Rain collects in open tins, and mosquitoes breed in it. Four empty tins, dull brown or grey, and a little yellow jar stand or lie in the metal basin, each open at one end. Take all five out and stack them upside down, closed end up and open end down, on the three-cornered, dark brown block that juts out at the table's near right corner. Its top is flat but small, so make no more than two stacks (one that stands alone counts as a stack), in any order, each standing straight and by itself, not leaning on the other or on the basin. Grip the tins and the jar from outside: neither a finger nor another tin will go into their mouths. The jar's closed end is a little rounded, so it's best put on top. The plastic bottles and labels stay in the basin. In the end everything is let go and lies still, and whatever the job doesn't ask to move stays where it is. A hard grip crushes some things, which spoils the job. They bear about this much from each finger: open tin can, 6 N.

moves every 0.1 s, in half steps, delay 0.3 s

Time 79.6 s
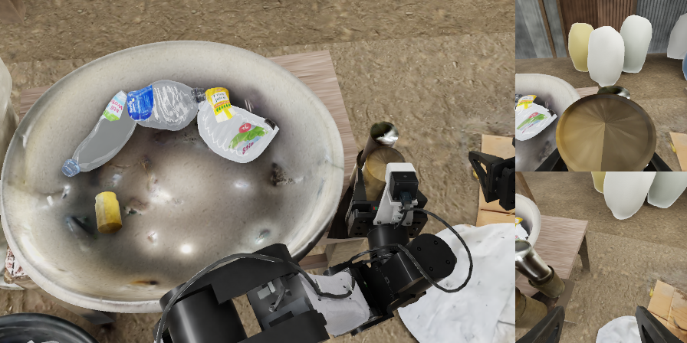C563 R585655344472550582594498533070 L543665336499509600600503501058

L504522491
L504520491495502503500
L504514493
L504512493
L504512493
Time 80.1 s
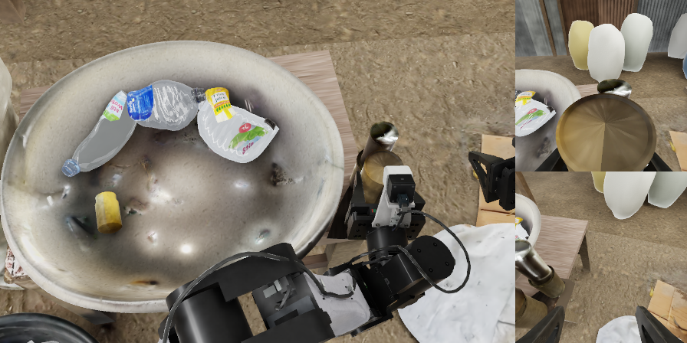C563 R585655344472550582594498533070 L543667336498510600600501501058

L504512491
L504510493
L503508495
L503504495
L503502496
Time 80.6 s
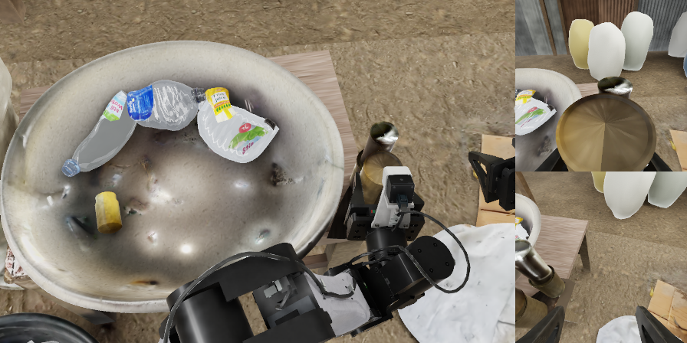C563 R585655344472550582594498533070 L542668336498511599600502502058

hold
hold
hold
L500500500500500500527
L500500500500500498527
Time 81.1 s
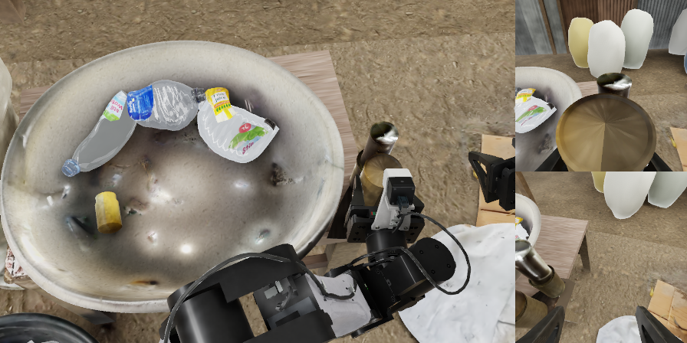C563 R585655344472550582594498533070 L543669335498511599600503501058

L500500500500500500514
hold
hold
hold
L496496491498498502500
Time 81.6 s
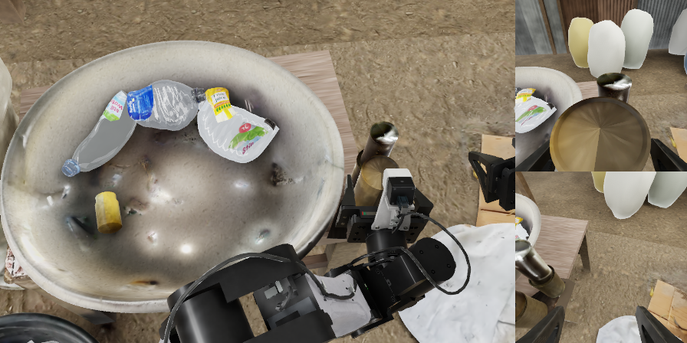C563 R585655344472550582594498533070 L543669335498511599600502501085

L491492482497496505500
L491474465497496505500
L487450454497496504500
L480422445
L473408442499496496500
L443426448493494496484
L417450455485494501484
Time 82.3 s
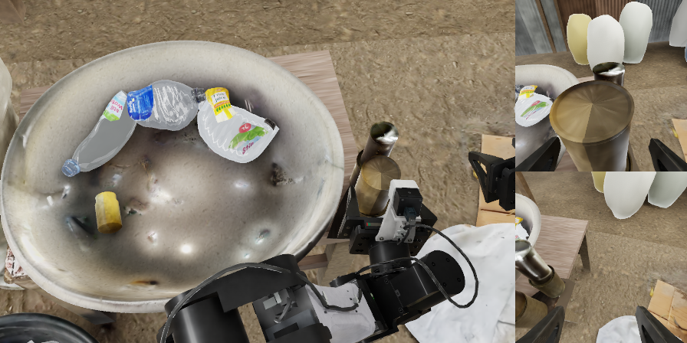C563 R585655344472550582594498533070 L544667328500514599600506499085

L422478472489492506492
L413494478484492507500
L406506481480494508500
L400504482478496506500
L397498485473496501500
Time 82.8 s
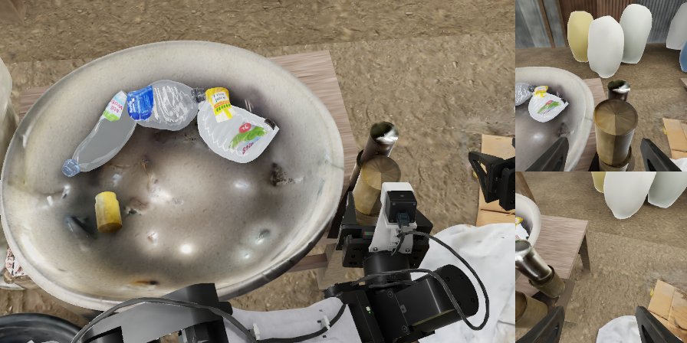C563 R585655344472550582594498533070 L536655321499519598600502500069

L393502493470494498500
L395510495469494502500
L393520495467494504500
L393526493465496503500
L395528493467496504500
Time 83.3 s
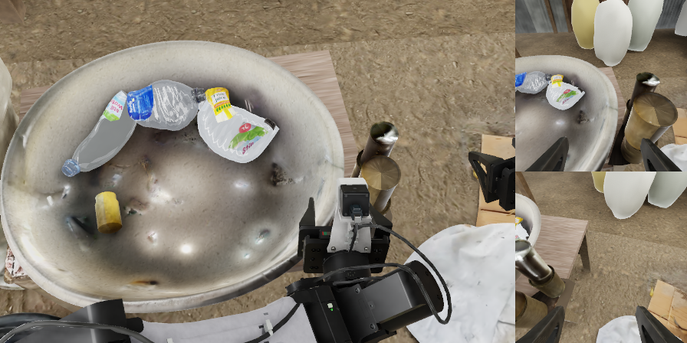C563 R585655344472550582594498533070 L520653319497533595600500503069

L395528493467498502500
L397530494465500501500
L404532493467500502500
L406532491465504503500
L408536490465506503500
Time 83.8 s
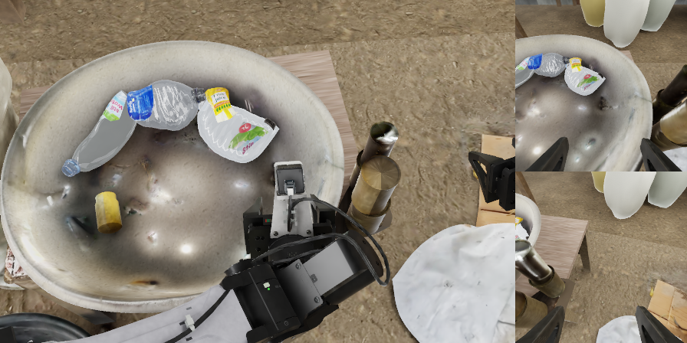C563 R585655344472550582594498533070 L502655320494549587600498508069

L412536491467506504500
L416536491467508502500
L418538492467508502500
L420538492469508502500
L422538493469510500500
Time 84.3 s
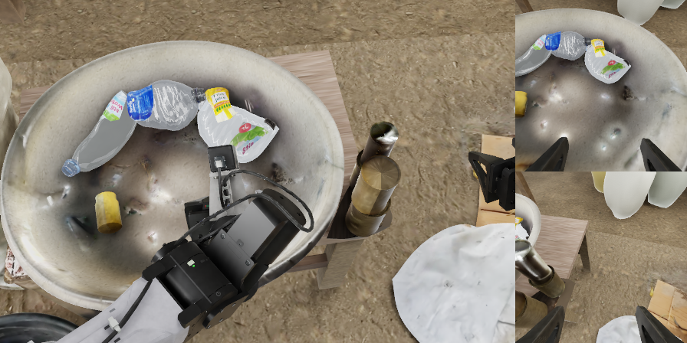C563 R585655344472550582594498533070 L484658322491564576599497514069

L424536493472510498500
L422536494472508498500
L427536496474508497500
L431536498474508497500
L432536503472508496500
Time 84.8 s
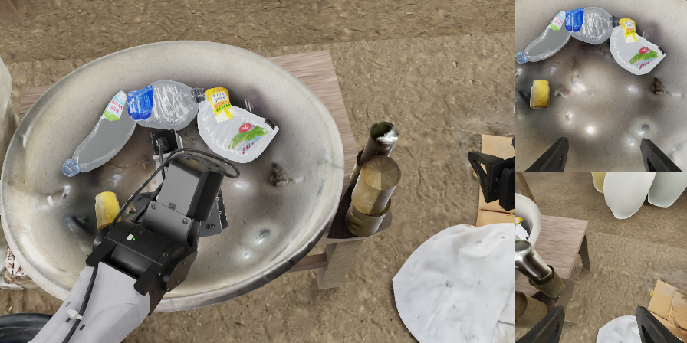C563 R585655344472550582594498533070 L465663325488576563598499520069

L459522502480510496500
L461512511486510497500
L454510517489508496500
L434518524486504497500
L451512519490506498500
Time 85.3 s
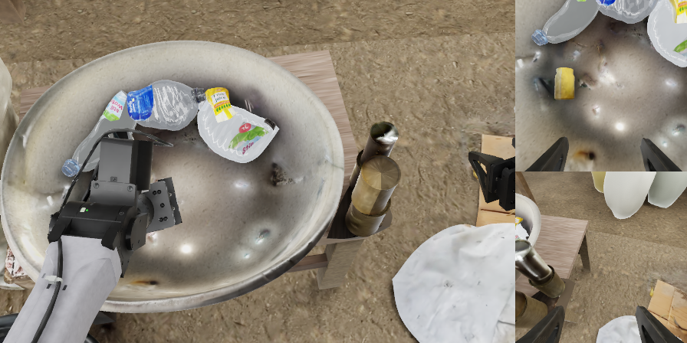C563 R585655344472550582594498533070 L450671325486586549597502524069

L457516520493508496500
L454520524495506495500
L435528530495500497500
L449520529
L459520533504504499500
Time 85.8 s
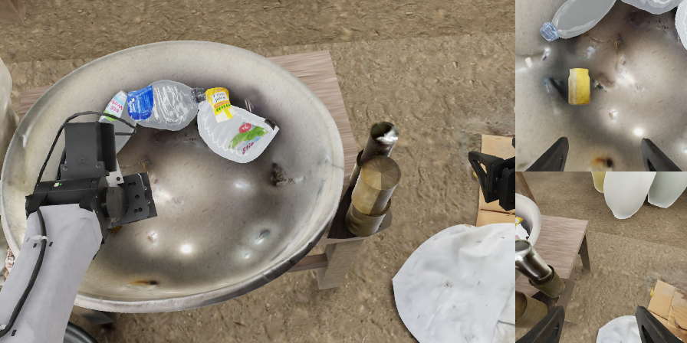C563 R585655344472550582594498533070 L438677328486591539596504527069

L467520534509504498500
L466524536509504498500
L473516531508504500500
L485512525508506500500
L492510521509506498500
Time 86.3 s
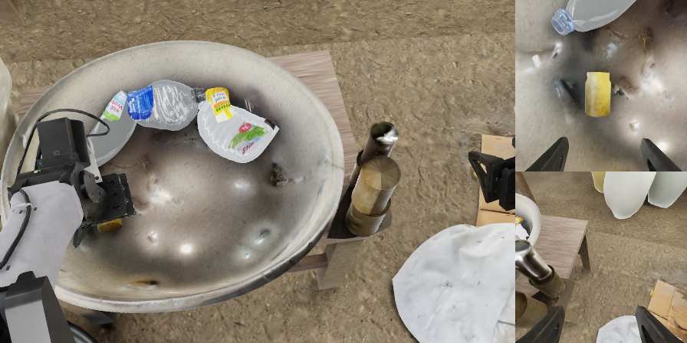C563 R585655344472550582594498533070 L429686330485594532595504531069

L495512515507504497500
L496514509505504497500
L499516506503504496500
L500518502
L500520498
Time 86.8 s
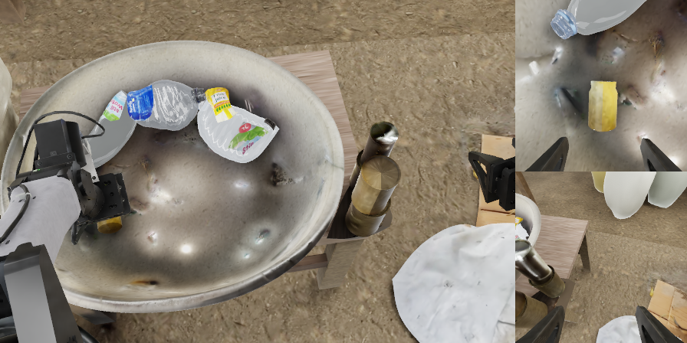C563 R585655344472550582594498533070 L427689332485593533595504531069

L501522496501504496500
L502520492
L502516492
L502510492
L502510492
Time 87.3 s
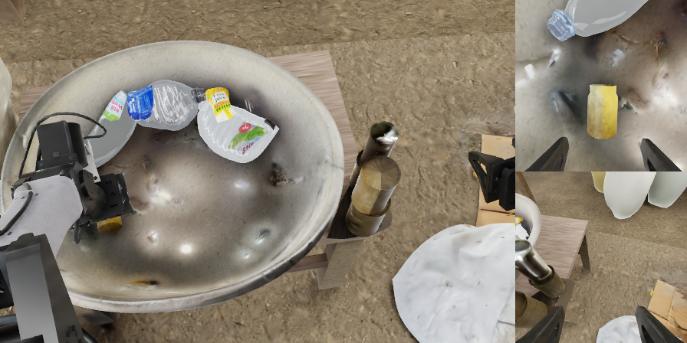C563 R585655344472550582594498533070 L427692333485593532595504531069

L502510492
L501508494
hold
hold
hold
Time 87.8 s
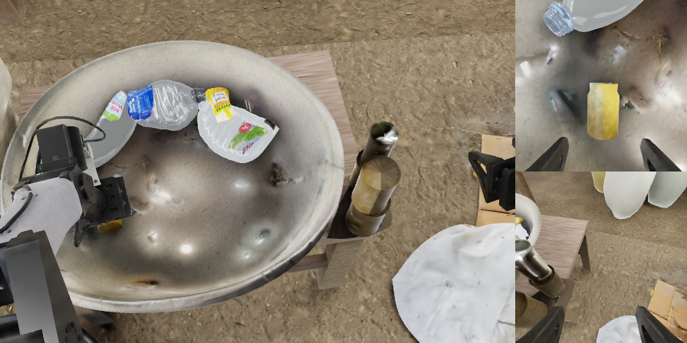C563 R585655344472550582594498533070 L426693332487594532595503530069

hold
hold
hold
L493512515506500501500
L485524532509502504500
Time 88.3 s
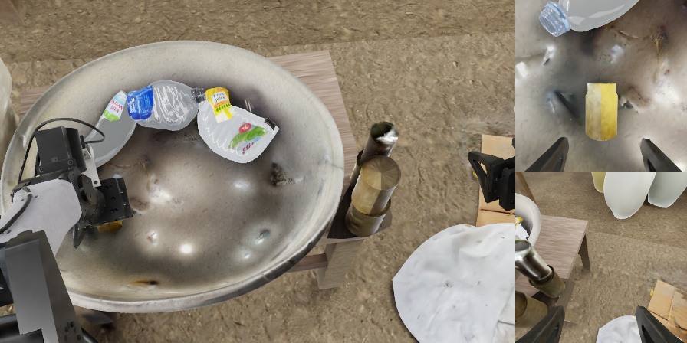C563 R585655344472550582594498533070 L427693332488594533596503529069

L486540530507502504500
L489546524
L493540515
L493532515504500501500
L493520513
L496516509502500500500
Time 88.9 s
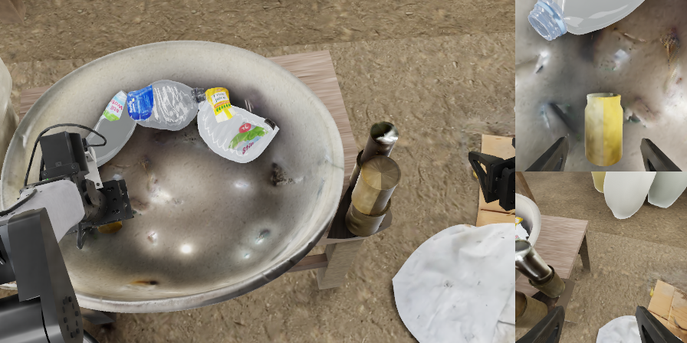C563 R585655344472550582594498533070 L425701335487593535596503528069

L499516506
L500518502498502500500
L500522498
L500522498
L502518498496500499500
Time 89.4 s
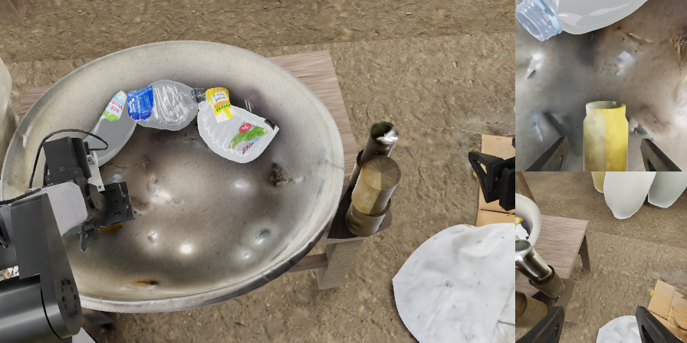C563 R585655344472550582594498533070 L424704336487593535596503528069

L502512500
L500508502
L499502504
L499502504
L499500504
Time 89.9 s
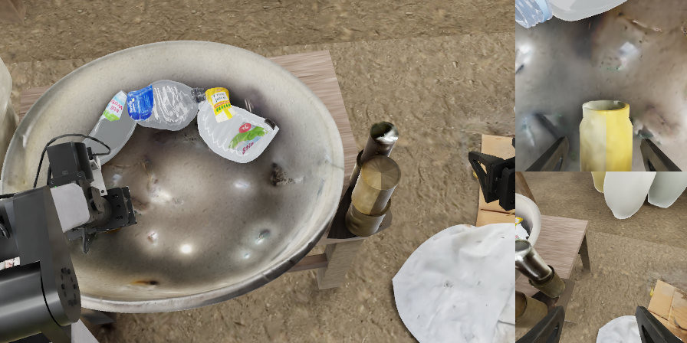C563 R585655344472550582594498533070 L425707335488593533596503528069

L499500504
L499500504
L499500506
L499498506
L499496506
L498494508
L498494508
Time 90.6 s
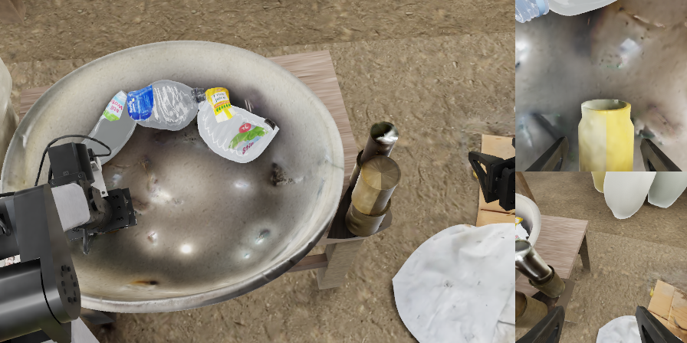C563 R585655344472550582594498533070 L425708334488594532596503528069

L499494506
hold
hold
hold
L500500500500500500471
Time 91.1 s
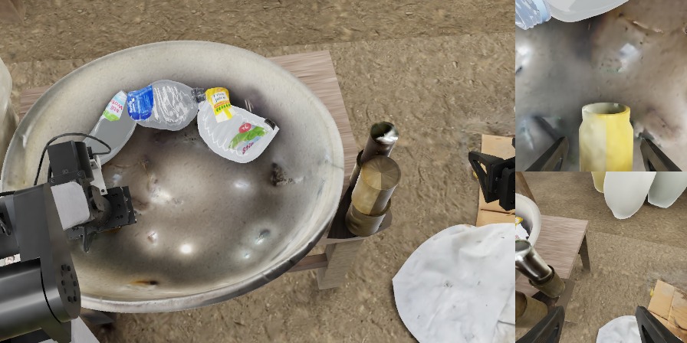C563 R585655344472550582594498533070 L424708335488593533596503528069

L500500498500500500471
L500500500500500500485
hold
hold
hold
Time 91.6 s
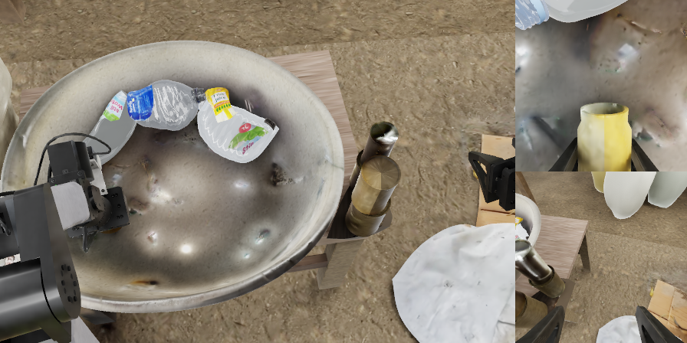C563 R585655344472550582594498533070 L425708336488593534596502528043

L500500498500500500460
L500500498500500500460
L500500498500500500460
hold
hold
L504492489496500499490
